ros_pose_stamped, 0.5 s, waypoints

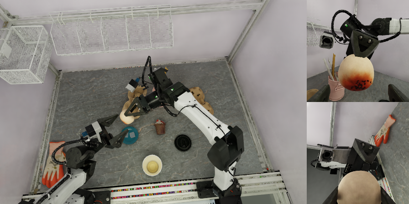R 304 70 288, -36 91 -21, 32 -9 -94, 51. L 271 107 273, 51 -82 25, -86 -50 12, 80. Camera 54 -17 895, 43 -2 -90, -9 -100 -2
right_pose: {position: {x: 0.3043, y: 0.0697, z: 0.2884}, orientation: {x: -0.739, y: -0.248, z: 0.036, w: 0.626}}
right_gripper: {position: 0.0513}
left_pose: {position: {x: 0.2707, y: 0.1068, z: 0.2729}, orientation: {x: 0.553, y: -0.263, z: 0.665, w: 0.426}}
left_gripper: {position: 0.0799}

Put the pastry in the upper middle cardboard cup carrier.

right_pose: {position: {x: 0.3043, y: 0.0697, z: 0.2885}, orientation: {x: -0.738, y: -0.248, z: 0.036, w: 0.626}}
right_gripper: {position: 0.0506}
left_pose: {position: {x: 0.2908, y: 0.0836, z: 0.2821}, orientation: {x: 0.560, y: -0.248, z: 0.675, w: 0.412}}
left_gripper: {position: 0.0798}
